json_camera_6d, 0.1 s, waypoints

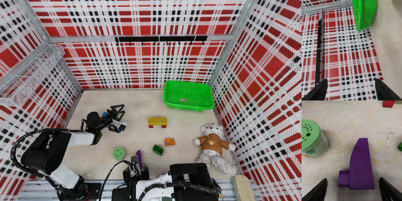R -81 371 689, -13 -17 98, 99 -13 10, 82. L -178 59 783, 71 -52 48, -14 56 81, 73. Camera 805, -1 -64 -77
{"right": {"position": [-0.081, 0.371, 0.689], "rotation": [-0.107, -0.978, -0.180, 0.986, -0.127, 0.105], "gripper": 0.082}, "left": {"position": [-0.178, 0.059, 0.783], "rotation": [0.689, 0.645, -0.330, -0.138, 0.564, 0.814], "gripper": 0.073}}

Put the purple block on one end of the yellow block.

{"right": {"position": [-0.078, 0.373, 0.705], "rotation": [-0.130, -0.976, -0.178, 0.984, -0.149, 0.099], "gripper": 0.082}, "left": {"position": [-0.177, 0.059, 0.783], "rotation": [0.690, 0.644, -0.329, -0.138, 0.564, 0.814], "gripper": 0.073}}
